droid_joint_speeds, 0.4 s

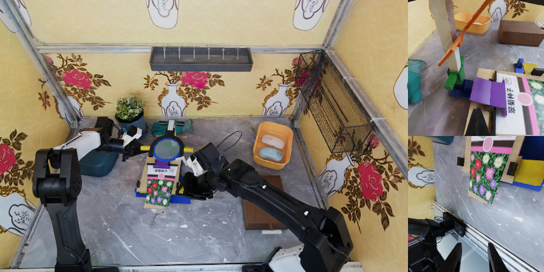R joints 42 80 66 -42 -27 45, 213 -9 204, 8 67 -74, 12 -75 -66, 30. L joints 0 124 91 -42 68 73, 440 151 136, 10 -92 -37, -99 -11 1, 0. Camera -133 -62 902, 64 -2 -76, -2 -100 1

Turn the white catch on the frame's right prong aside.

[0.23, 0.25, 0.67, -0.67, 0.52, -0.29, 0.66, 0.00, 0.00, 0.00, 0.00, 0.00, 0.00, 1.00]
